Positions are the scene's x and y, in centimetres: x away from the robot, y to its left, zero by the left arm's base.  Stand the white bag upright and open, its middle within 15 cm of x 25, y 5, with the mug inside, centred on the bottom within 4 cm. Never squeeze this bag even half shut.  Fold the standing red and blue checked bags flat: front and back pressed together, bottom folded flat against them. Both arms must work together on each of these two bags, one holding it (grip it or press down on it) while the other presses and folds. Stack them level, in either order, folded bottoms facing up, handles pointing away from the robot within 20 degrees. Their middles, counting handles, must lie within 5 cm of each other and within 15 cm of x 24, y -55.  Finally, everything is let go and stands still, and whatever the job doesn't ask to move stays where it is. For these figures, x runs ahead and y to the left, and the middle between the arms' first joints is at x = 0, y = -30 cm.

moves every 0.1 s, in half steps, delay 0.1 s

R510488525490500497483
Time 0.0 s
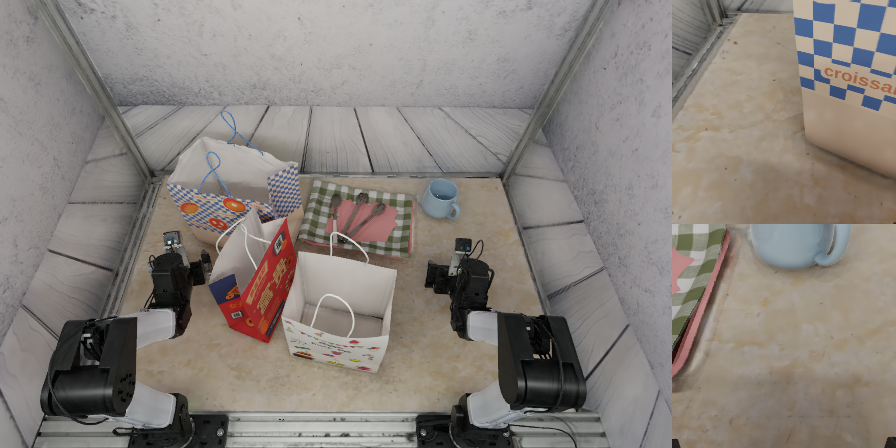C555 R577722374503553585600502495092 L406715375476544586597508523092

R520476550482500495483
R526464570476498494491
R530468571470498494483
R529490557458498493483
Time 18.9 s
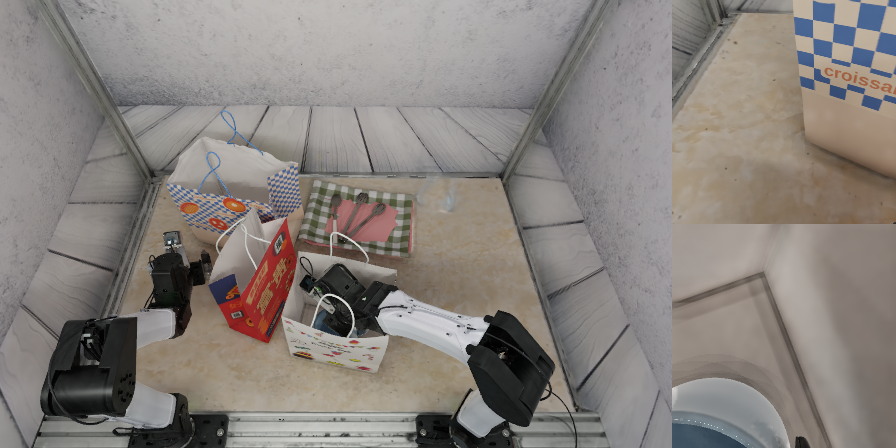C555 R503720339477591535554482582012 L406715375476544586597508523092

R510534499499504490514 L497472488500502502484
R512526497499502490513 L494444477502504502484
R512520495499502490511 L493418467504506504491
R515522493499500490500 L492430473502504504500
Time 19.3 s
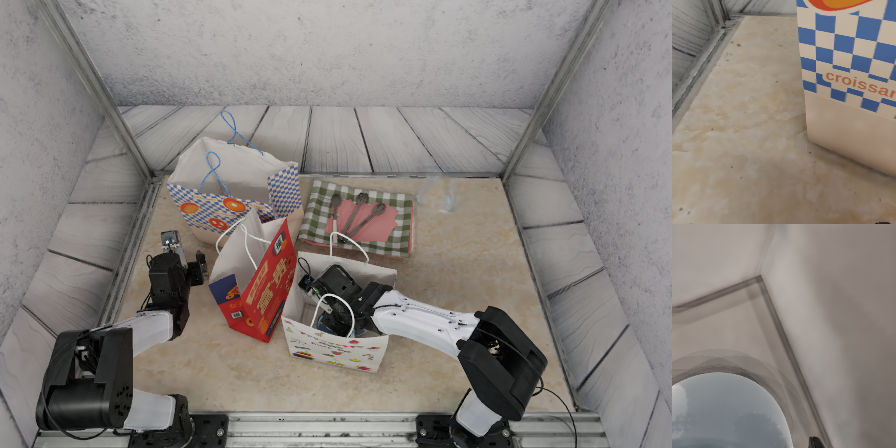C555 R502721340477591536555482581024 L405708373475542587597509523076

R519490486499492492500 L497432460496504506483
R524458476498484494500 L498428446490504505483
R532422475498480500500 L510400433495502508474
R540400475498480502500 L522384430501502510482
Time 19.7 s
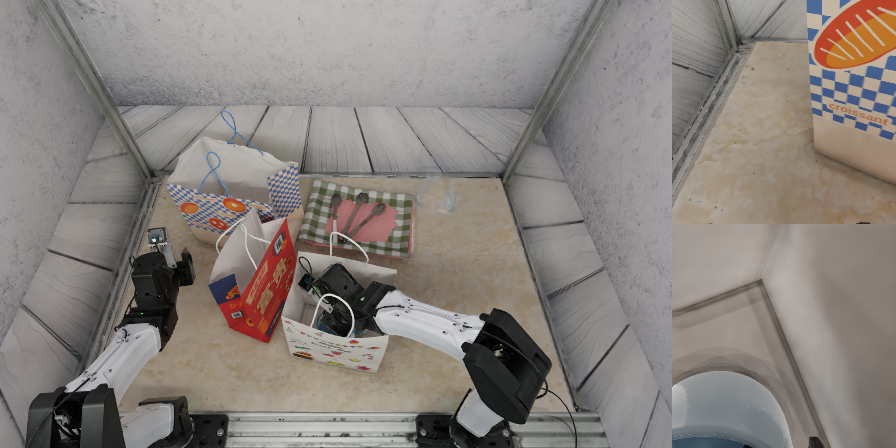C555 R502715339473589537553482583024 L405693366475539589597510523052

R540398477502478502500 L538396427501500512488
R540410473504480500500 L543410421499498512500
R533420463506476498500 L539414419501492512500
R528422456508476499500 L533406418505488510500
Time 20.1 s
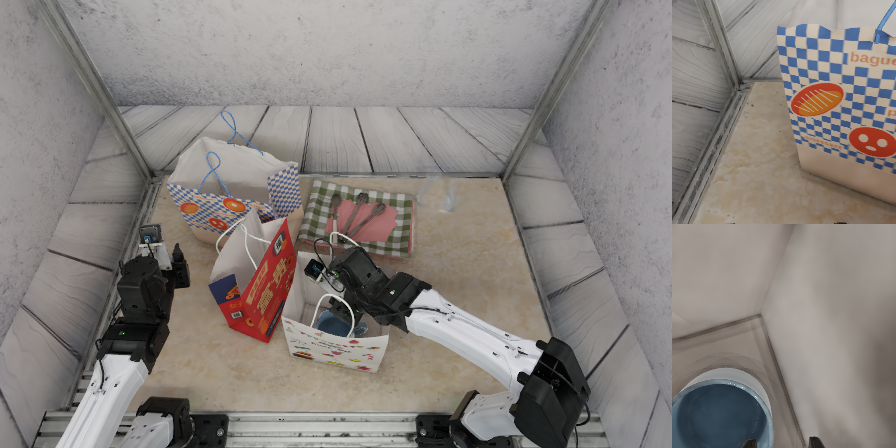C555 R503696339461583540549481585024 L413676357478532592597513518041

R527418462508476501500 L542414427507490509500
R529416466506478504500 L550426434509490507500
R528428474504480504500 L554460450505490506500
R532444481500484504500 L551486460503490508500
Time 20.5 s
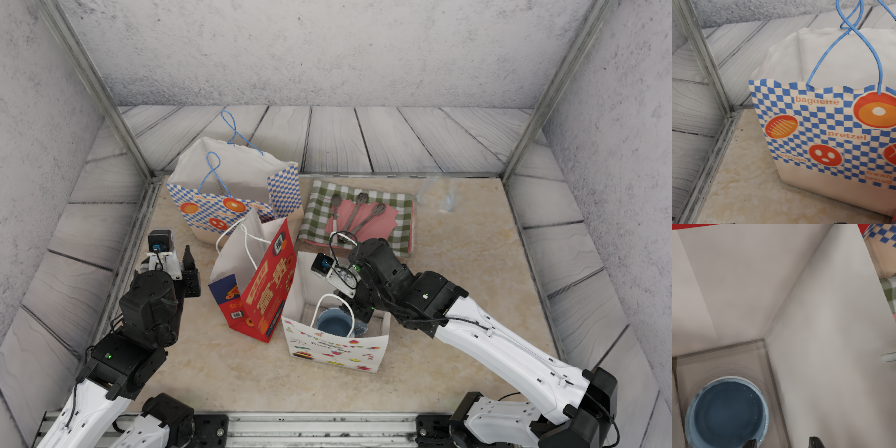C555 R505675336447573544542478588024 L429660346485524596598516512041

R530456482498486504500 L547496470503488508500
R523484484494488498500 L520496482503484506500
R528490482498490502500 L522488482508486503500
R532492481502490506500 L530484478512488501500
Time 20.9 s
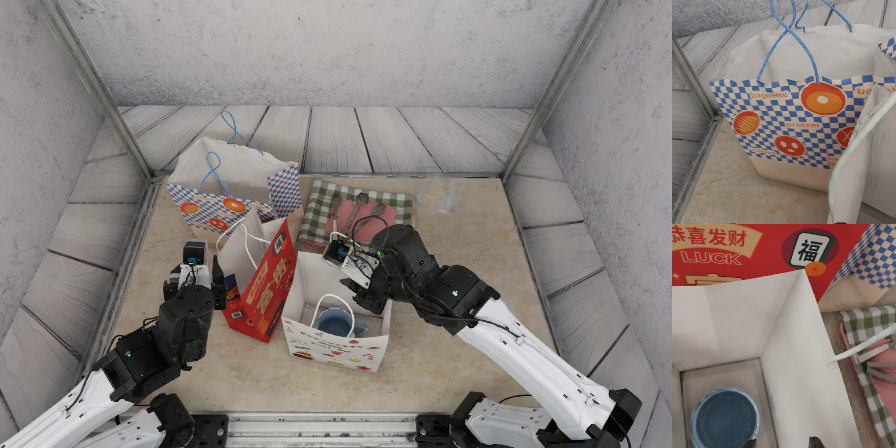C555 R507665335440567543540478589024 L438662342484524596597522511041

R538486481505492510500 L556482473512494501500
R544476482512492521500 L534484481510492501500
R541470485516494525500 L501484492508486499500
R531484490512494519500 L478484496508486497500
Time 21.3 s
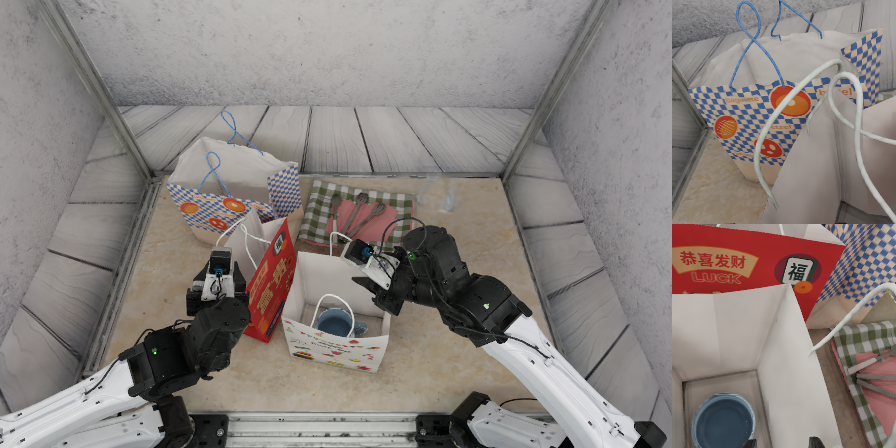C555 R515658333432555548543477587024 L449662340487521597597524508041

R525490494512494519517 L476482496506488497500
R526502500511496517517 L482484497506490497500
R524516502505496510509 L484486497504492496500
R522512502507496513500 L486488497504494498500
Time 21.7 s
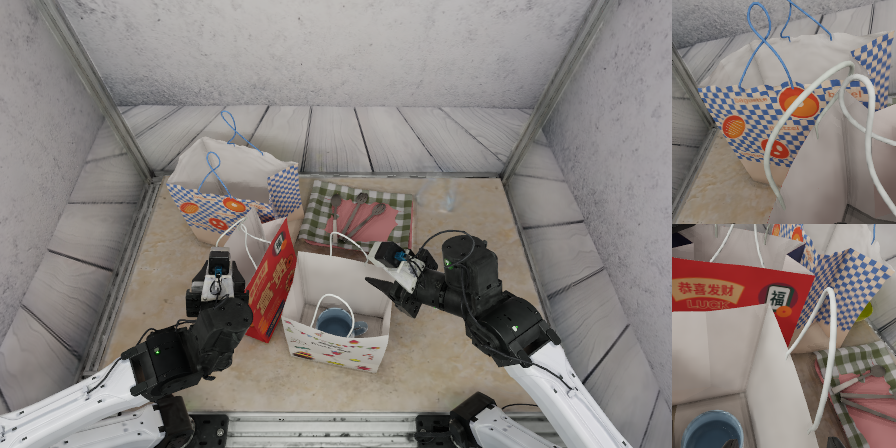C555 R520653333426542553547476585041 L448661339484519597597523511041

R518514503507496513500 L486488497504494498500
R520522506505498510500 L486488497504494498500
R512520503502496506500 L486488497504494498500
R508518505502496506500 L488488497504494498500
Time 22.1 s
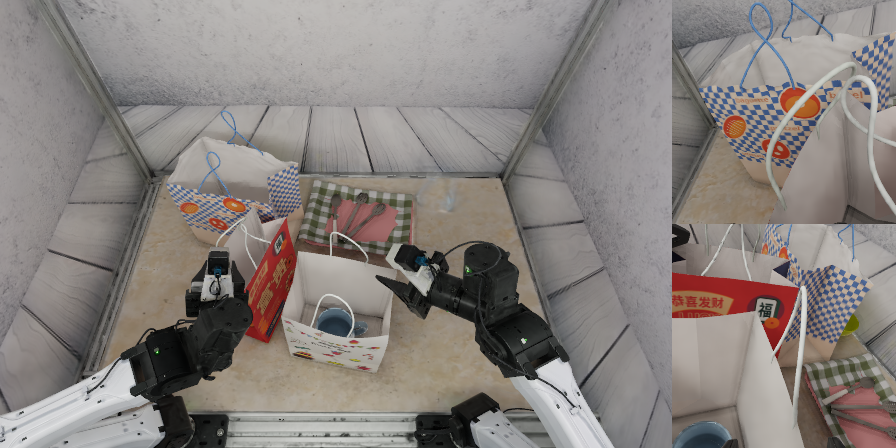C555 R524652333423533555549475583041 L447661339484519597597523511041

R509522507500498506500 L488488497504494498500
R513528507500500506500 L490490497
R515524507499500508500 L490492497
R513522507499500508500 L492492497
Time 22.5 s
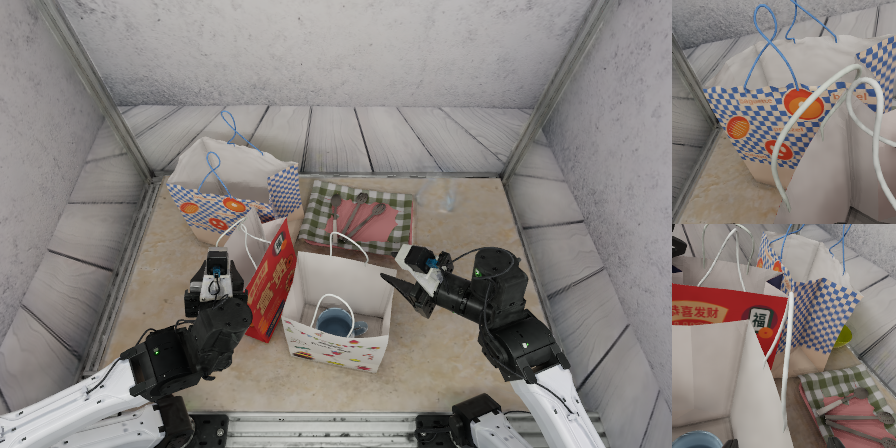C555 R526651334422527556550474583041 L447661339483519597596523512041

R508524505496500506500 L492492499
R502526504494498502500 L492492499
R500528504492498499500 L492492499
R502530506490500497500 L494492498
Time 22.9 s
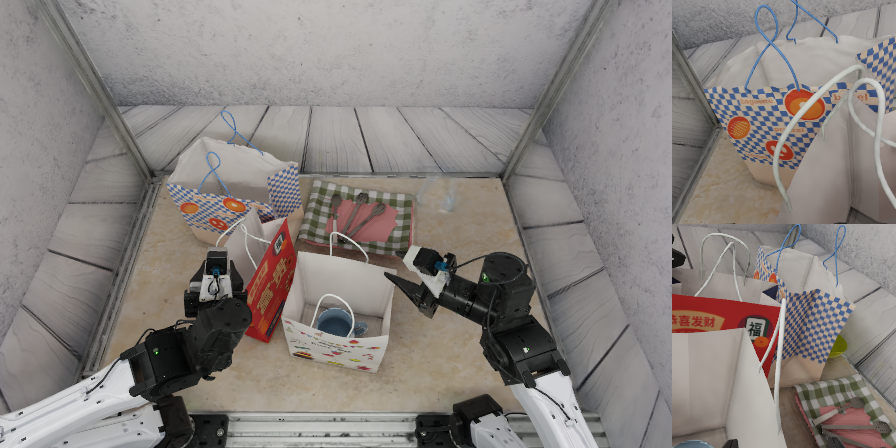C555 R527650333420522556551474582041 L447661339483519597596523512041

R502532506490502497500 L494492498
R502534506490502495500 L494492498
R502534506490502495500 L492492499
R501536508488502495500 L492492499
R502536506488502495500 L494494500
R503534506490502495500 L494494498
R503534506490502495500 L494494498
R502534506490502495500 L494494498
R502534506488502495500 L494494500
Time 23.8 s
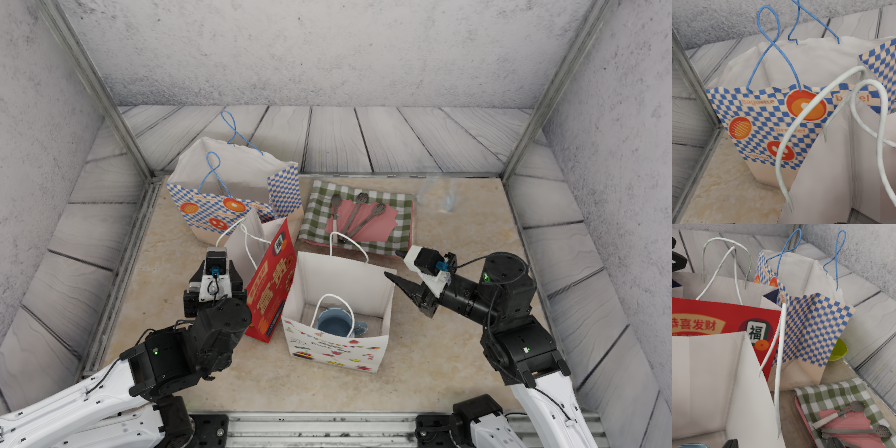C555 R527649333420521556551474582041 L446661339482518597596523513041

R502534506490502495500 L496494500
R502534506490502495500 L496496500
R504534504490502495500 L496496500
R502534506488502495500 L498496500
R502536506488502495500 L498496500
R502536506488502495500 L496496500
R504534504490502495500 L498496500
R503534506490502495500 L498496500
R502534506490502495500 L498496500
R502536506488502495500 L498496500
R503534506488502495500 L498496500
R503534506490502495500 L498496500
R484552521487504493500 L496502520
R467570537483506491500 L495508540500502498500
R452586552479508488500 L495516558
R466580551481510488500 L510522545496512502500
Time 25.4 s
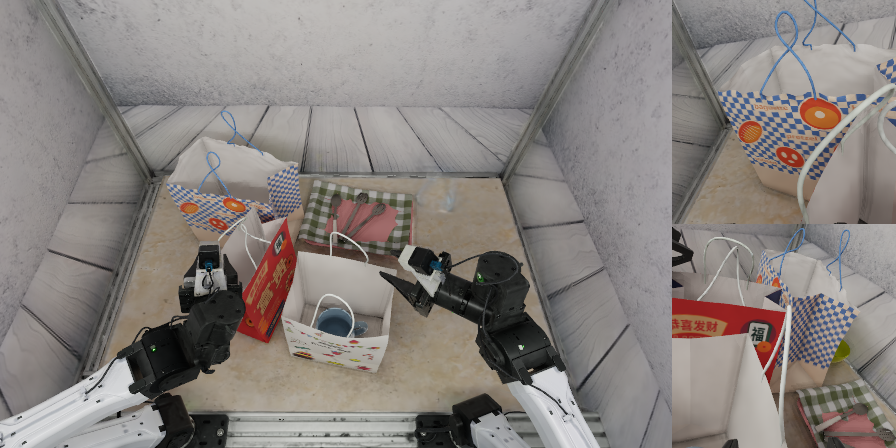C555 R522653335419524554549475584041 L442659344477517596596519520041

R470568550487512491500 L519524540496514504500
R468554546491512491500 L521522536496514504500
R465540535495508494500 L515526535496512504500
R471542534495508494500 L510528531496510506500
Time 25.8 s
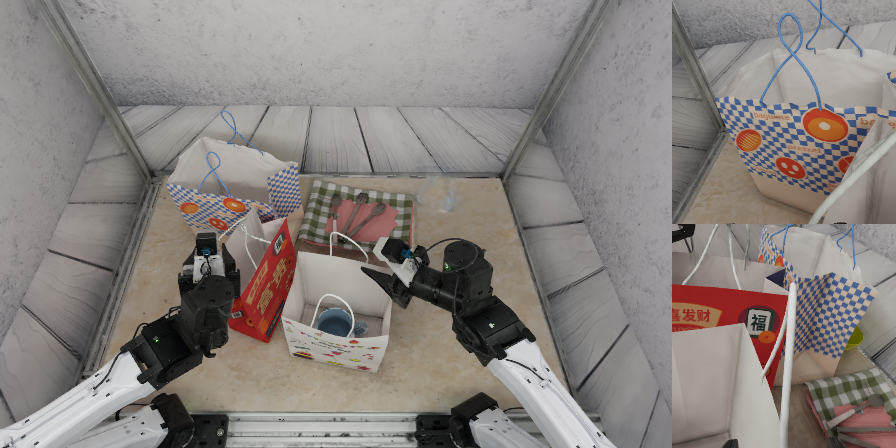C555 R516659341421529554550478584041 L442660348478517596596519518041

R488532523495508494460 L512524519496510506460
R497526516496508496460 L515518511498510504460
R501526510495506494482 L515516507498510504482
R500528506492504495500 L514518505498508504500
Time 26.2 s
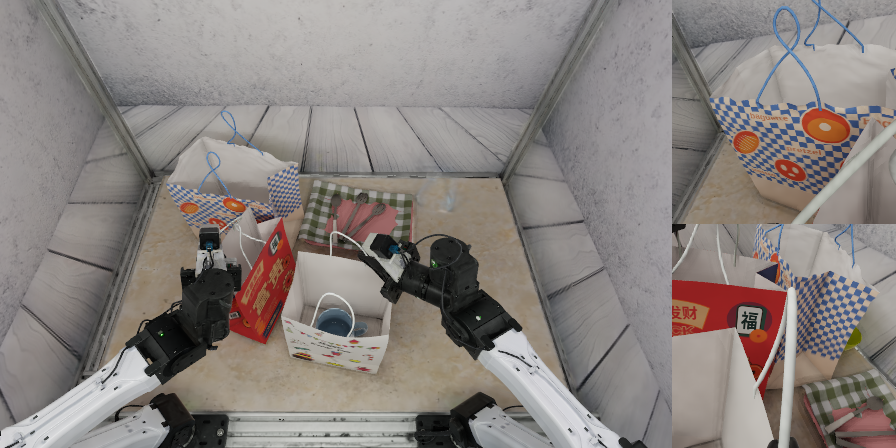C555 R514660344422529556551477583003 L442661351479518596596520517005

R500528506492504495500 L512518505498508504500
R500528506492504495500 L512518505498508504500
R505498508494506498498 L512518505498508504497
R513470511494508500498 L510518505498506502497
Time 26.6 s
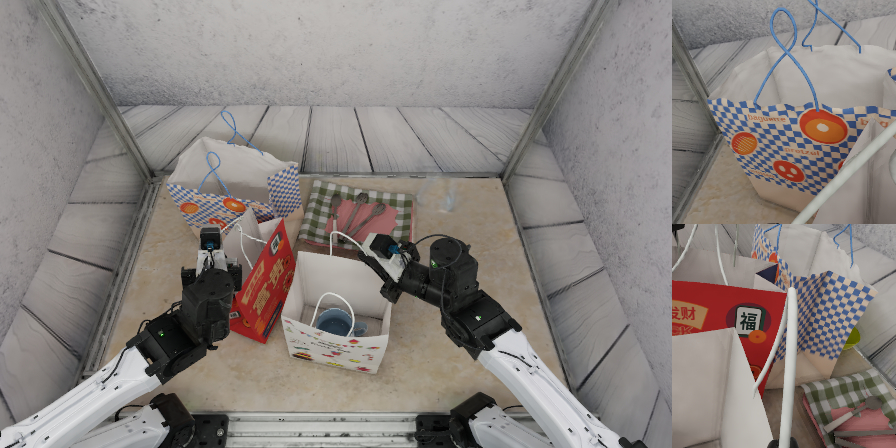C555 R514660344423529556551477583003 L442662351479518596596521517005

R517440513496510502498 L510518505496506502497
R515436511498508504498 L510518505496506502497
R533426515505514508498 L510518505496506502497
R551426516507518509498 L510518505496506504497
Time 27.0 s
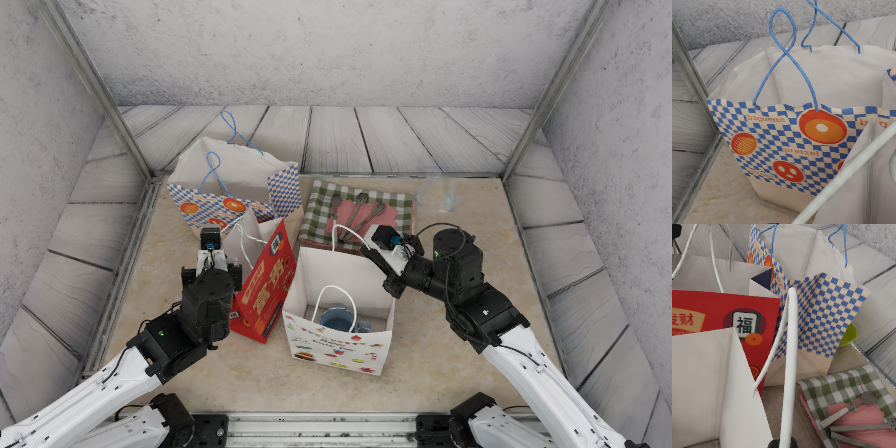C555 R516654345425531558554478581003 L442662351480518596596521517005

R565424515507522509498 L510518505496506504497
R552428506507518509498 L510518505496506504497
R556426501511518509498 L510518505496506504497
R566434503509520509498 L510518505496506502497
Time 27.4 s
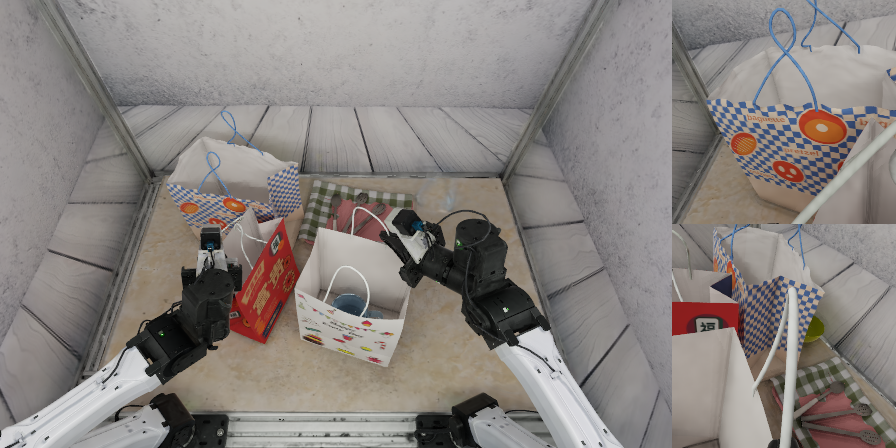C555 R524647347431529566562477575003 L442662351480518596596521517005

R582438509509526509498 L510518503496506502497
R560446505509518507498 L508516503498506504497
R556450501509518507498 L506516500498504504497
R562454503509520507498 L506516500496504504497
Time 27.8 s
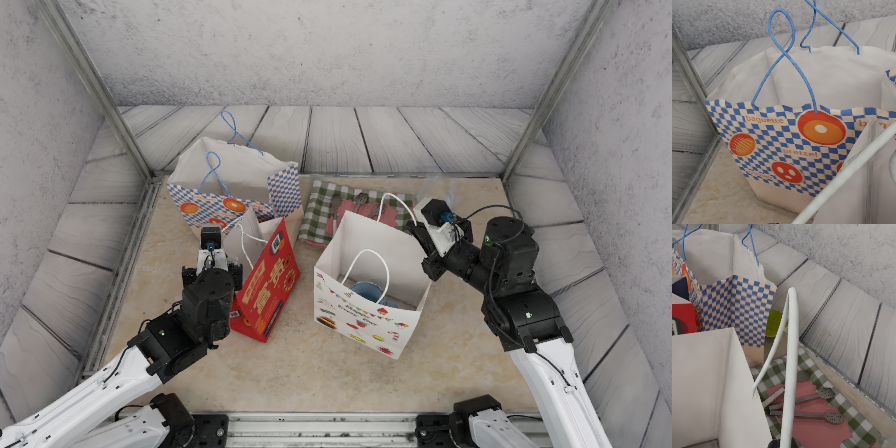C555 R536642350440528575572477565003 L442662352480518596597520516005

R576456506508524505498 L504516500496504504497
R584454507510530505498 L506516500496504504497
R582454505512530503498 L506516500496504504497
R576460504512528503498 L504516500496504504497
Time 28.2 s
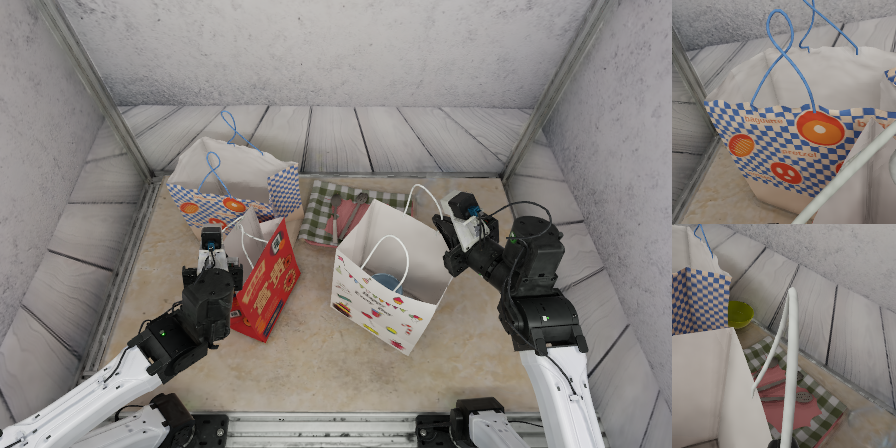C555 R550640352454528584582477552003 L442662352480518596597520516005

R580464505510530503498 L504516500496504504497
R584464505510532503498 L504516500496504504497
R580462503512532501498 L504516500496504504497
R580462501512532501498 L504516500496504504497
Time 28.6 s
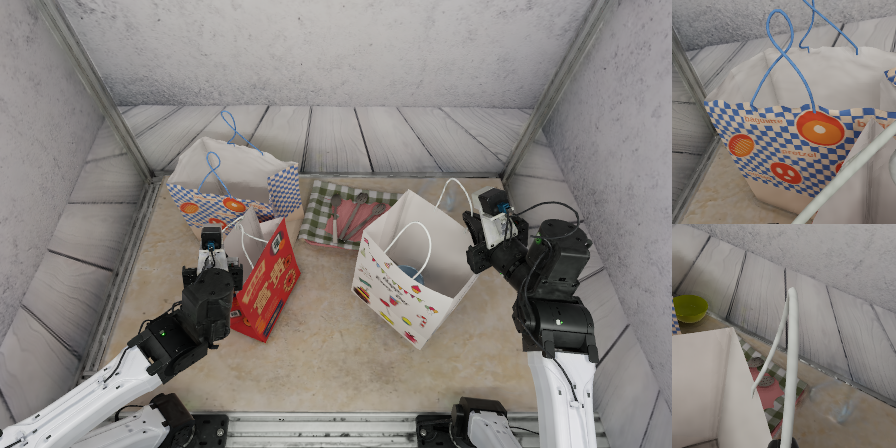C555 R562640353468528591590478539003 L442662352480518596597520516005

R584462499512536499498 L504516500496504504497
R580462499512534499498 L504516500
R583462497514536499498 L504516498
R587462495514536499498 L502516498
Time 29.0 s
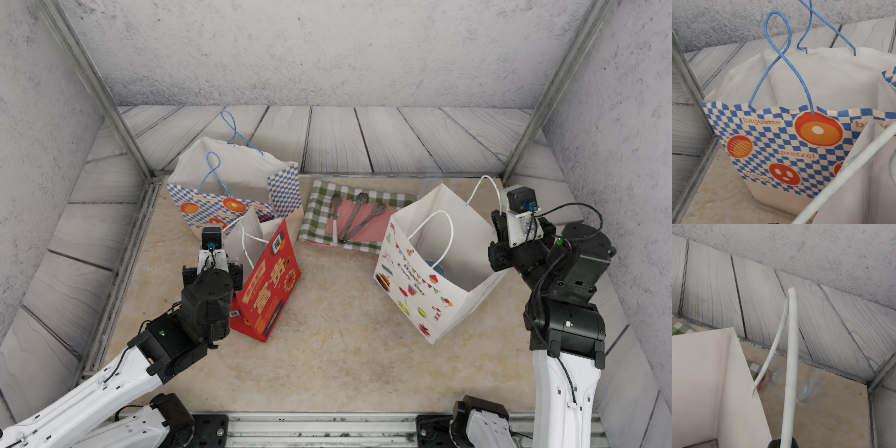C555 R577640354486528595595477520003 L443662352481517597597520515004

R587462495514536499498 L502516498
R589466493516538497498 L502516498
R589470491516538497498 L502516498
R591474489516538497498 L502516500
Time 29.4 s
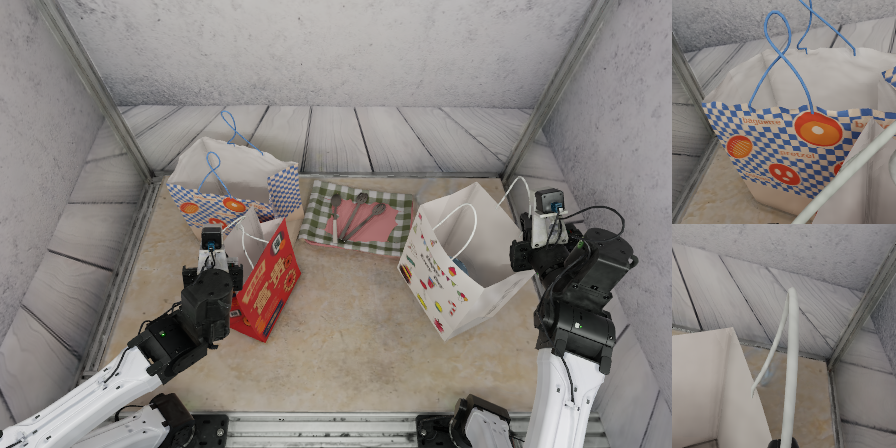C555 R590640352504528596597476502003 L443662352481517597597520515004

R595480486516538495498 L502516500
R596482482516538495498 L502514500
R592482481516538495498 L502514500
R590482479517538493498 L502514500496500504497
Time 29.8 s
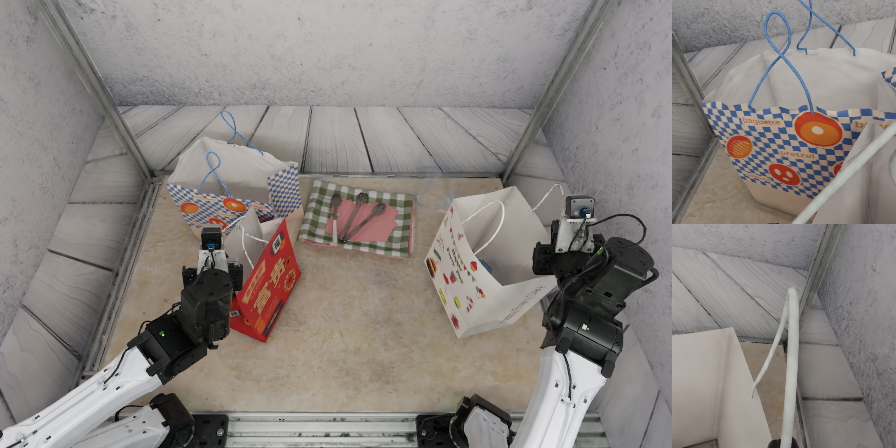C555 R603642349521528594596476486003 L443662352481517597597520515004

R590484479517536493498 L502514500
R580484482517532493498 L502514498
R570494484517528493498 L502514498
R561502485517526493498 L502514498
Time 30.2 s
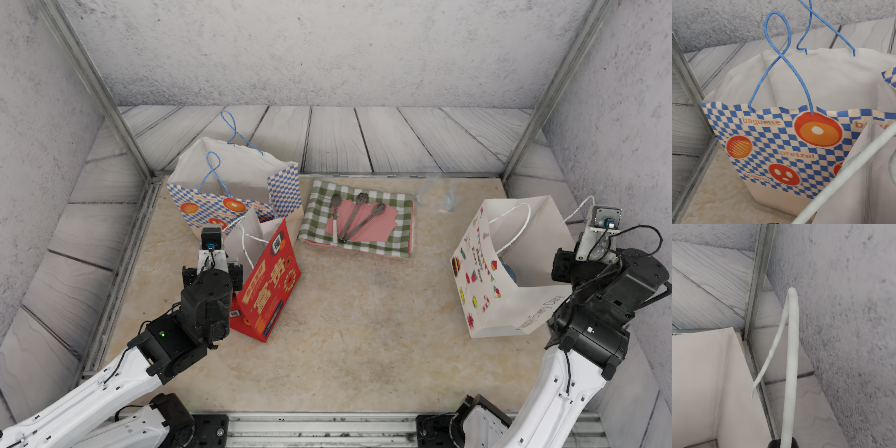C555 R615645345537528589592476469003 L443662352481517597597520515004

R549510488517520493498 L500514500
R537506489517516491498 L500512500
R523494494517510489498 L500512498
R514482497519508488498 L500512498
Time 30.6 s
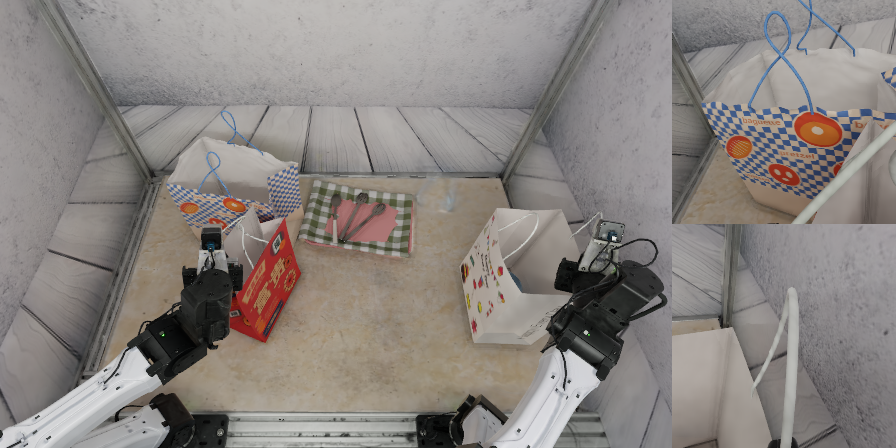C555 R621654344544530585590477462003 L443662352481517597597520515004

R512482499519506490498 L500512498
R512486499517506489498 L500512498
R510478501517506491540 L502514498496500504497
R510470499517506491540 L500512498
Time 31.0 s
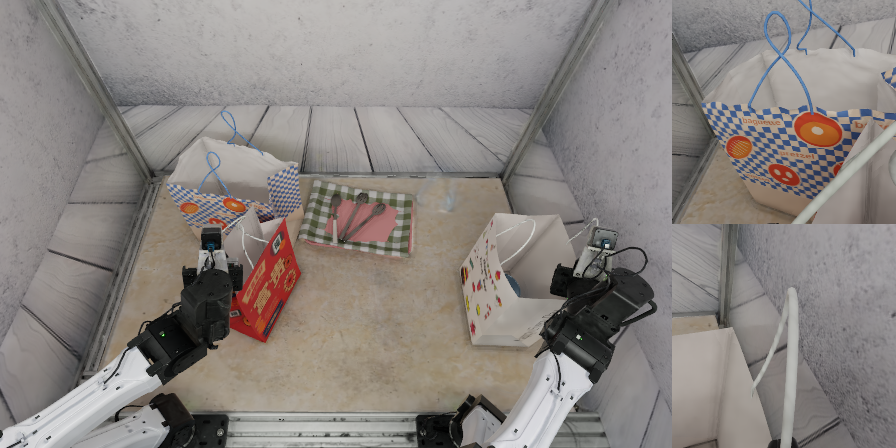C555 R622658344545528585589477461016 L443662352481517597597520515004

R510468499515504491528 L500514500
R510496499504504496500 L500512500
R512516499 L500512498
R510524499494504503500 L500512498
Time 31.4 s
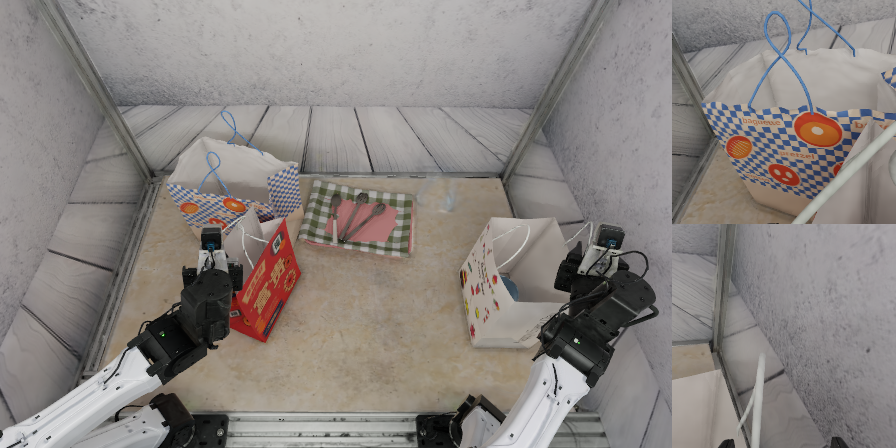C555 R622651344546517587587475458044 L443662352481517597597520515004

R510526499494504505500 L500512498
R510526499494504505500 L500512498496500504497
R493512483488498505500 L502514498496500504497
R477498466483494507500 L500512498496500504497
R459484461473488514500 L500514498496500504497
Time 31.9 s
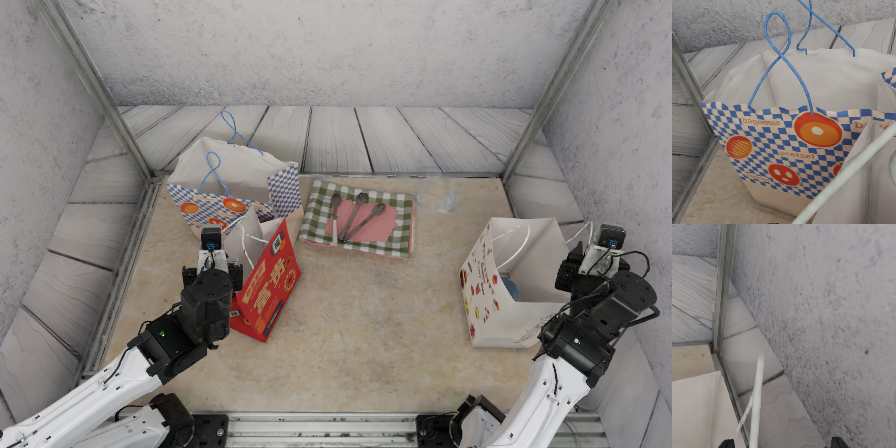C555 R622650343546518587588475459044 L443662352481517597597520515004

R445482465462482521500 L500512498
R434496478455476530500 L500514498496500504497
R427520482449474536500 L500514500496500504497
R437552491449476538500 L500514500496500504497
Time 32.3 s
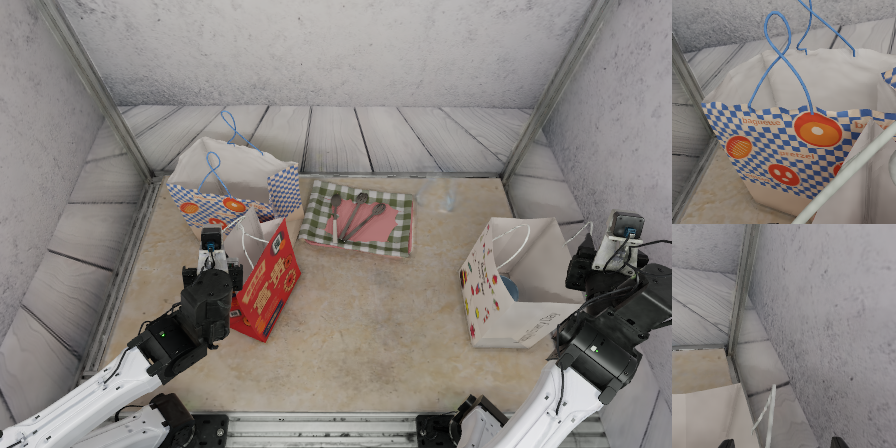C555 R612632337538524589591474468044 L443662352481517597597520515004

R427564488447478538484 L497494492
R415562485447478534484 L489474483
R433556484456484526491 L489474483
R437562481460490521483 L488468481
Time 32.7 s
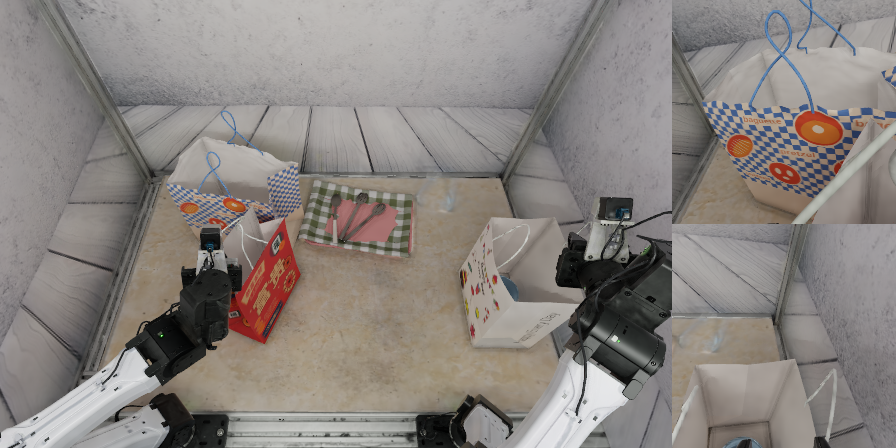C555 R600631337521541589597482485029 L442661351482519597597521514004

R433576480460492519483 L490462481
R435572485464492517491 L492460481
R437566483469492513488 L492456481504496498497
R439564485471492512488 L491450483506494497497
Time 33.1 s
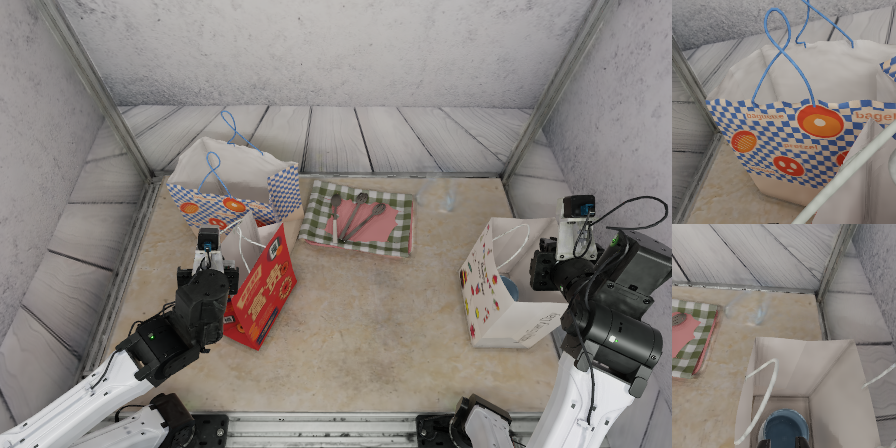C555 R589637337510552584599487496002 L442660349483521596596524512004

R435562487473488510500 L491446485506494497497
R434568493471488512500 L489442485508492495497
R438570495469490511500 L489438485511492493497
R442570499469490510500 L491438487511492493497
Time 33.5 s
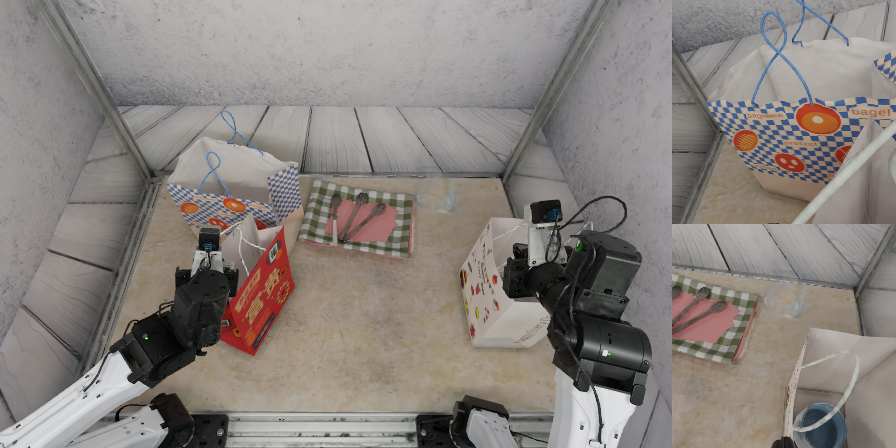C555 R575640336496556583599491510000 L443658347484522596596526510004

R468562499471498506500 L489444489511492491497
R478558500474500504500 L489450493511490491497
R480556500476500502500 L488456495511490491497
R474556500476496502500 L488456495511490489497
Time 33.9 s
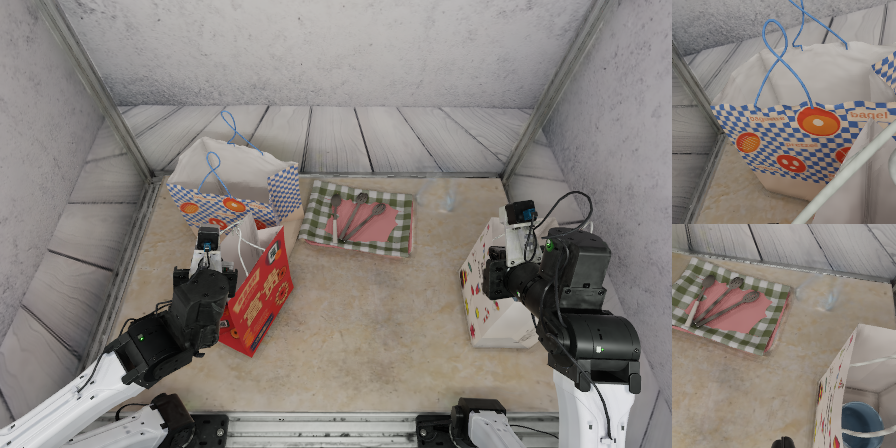C555 R568643336489559580599496516000 L443656346484523596596527510004

R478552498478498500500 L488454495513492489497
R486548501478500498500 L488454497513492489497
R490548501478500498500 L490454497513492489497
R492548501480500496500 L492456497513492489497
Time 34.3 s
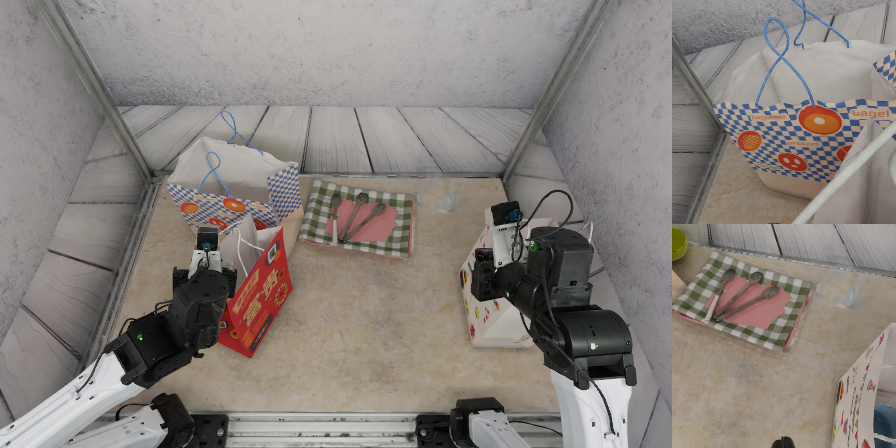C555 R563644336484561578598499520000 L442656346483523596596527510004

R490546499480500496500 L490456497513492489497
R488546499480498496500 L490456497513492489497
R494542500482500495500 L490456497513492489497
R500542500482502495500 L490456499513492489497
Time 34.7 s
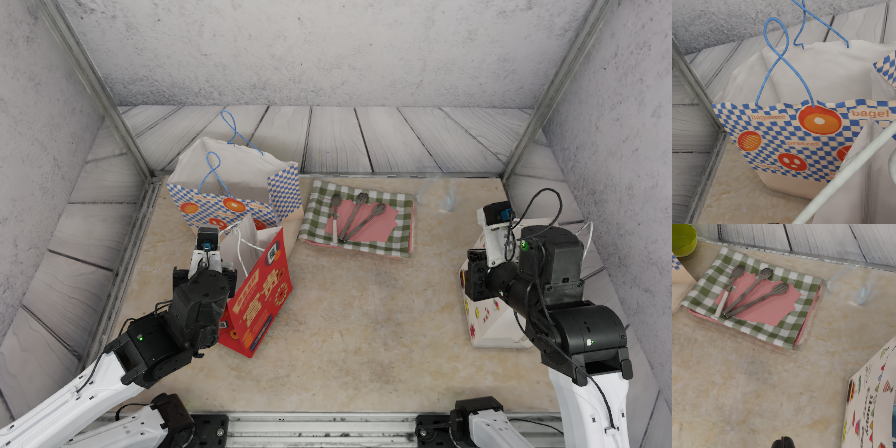C555 R561645336482562577597501523000 L442656346483523596596527510004

R504540500482502495500 L490456497513492489497
R506540500485504493500 L492460499511492489497
R506540500485502493500 L494464500511494491497
R506540498485502493500 L494466498511494491497
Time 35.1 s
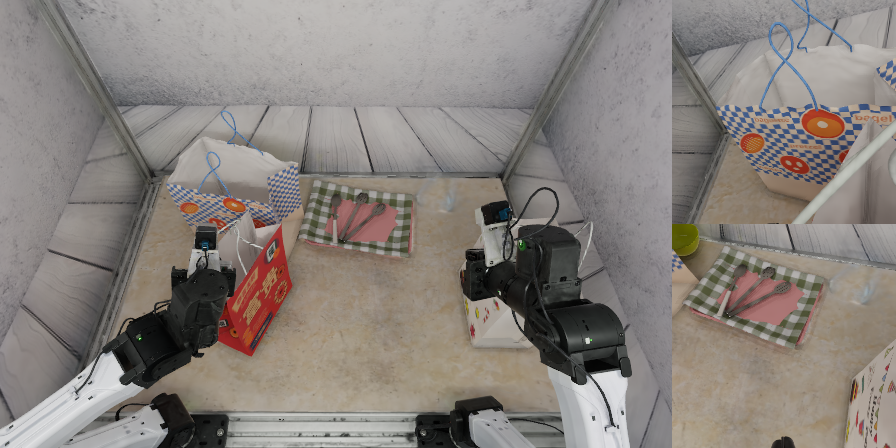C555 R560645336481562576597502523000 L442654346483522596596526511004

R508538499485502493500 L494466498511494491497
R508538499485502493500 L494468498511494491497
R508536499485502493500 L494470500509494491497
R506536498485502493500 L494470500509494491497
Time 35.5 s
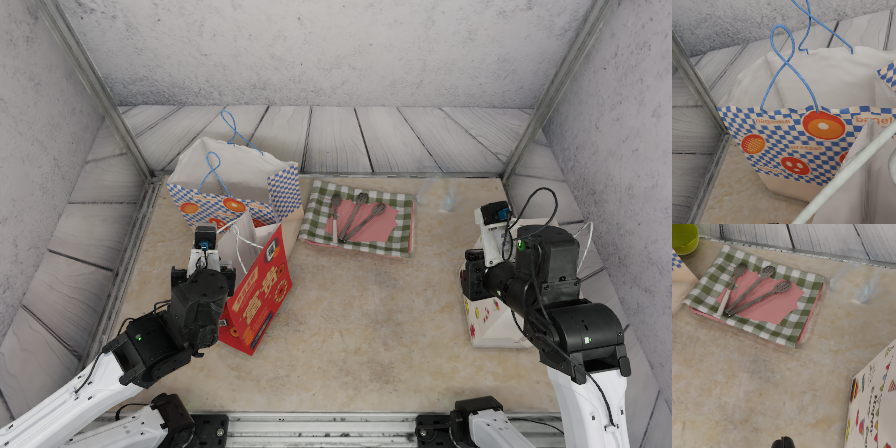C555 R560646336481562576597502523000 L442654346482522596596526512004

R506536498485502493500 L494470500509496491497
R508536499485502493500 L494468500509496491497
R508536499485502493500 L494468500509496491497
R508536499485502493500 L496470500509496493497
R508536499485502493500 L496468500509496493497
R506536498485502493500 L496470500509496493497
R506536498485502493500 L494468500509496493497
R508536499485502493500 L494468500509496491497
R508538499485502493500 L494468500509496493497
R508536499485502493500 L496470500509496493497
R506536498485502493500 L496470500509496493497
R508536499485502493500 L494470500509496493497
R508536499485502493500 L494468500509496493497
R508536499485502493500 L494470500509496493497
R506536498485502493500 L496470500509496493497
R508538499485502493500 L496470500509496493497
R508536499485502493500 L525464508507508485497
R508536499485502493500 L553458516506522478497
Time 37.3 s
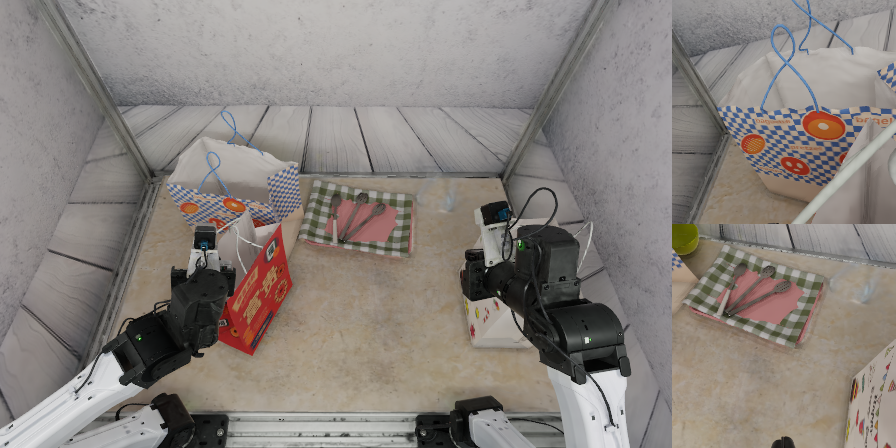C555 R560646336481562576597502523000 L442654346482522596596526512004

R506536498485502493500 L557456517506524476497
R508536499485502493500 L573458520504534472497
R508536499485502493500 L580458523503540468497
R508536499485502493500 L592456524501546464497
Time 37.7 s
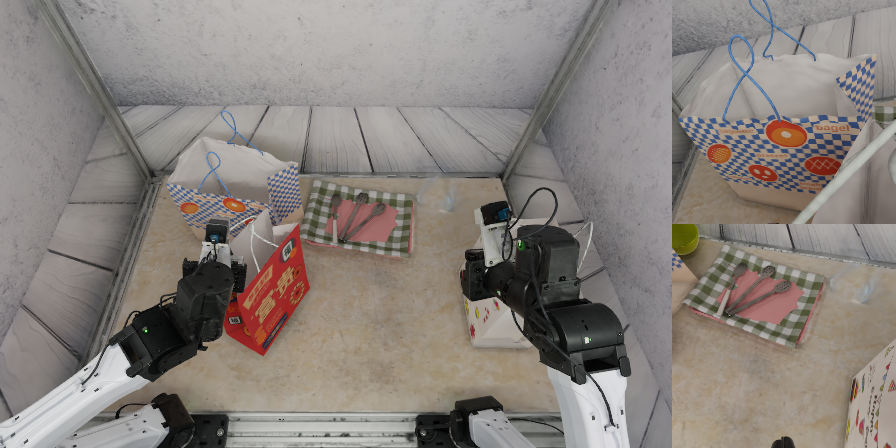C555 R560646336481562576597502523000 L452654349498526597598520496004

R508536499485502493500 L598452526499548460497
R508536499485502493500 L604466525491550459497
R508536499485502493500 L604476525485548459497
R506536498485502493500 L603490522479544460497
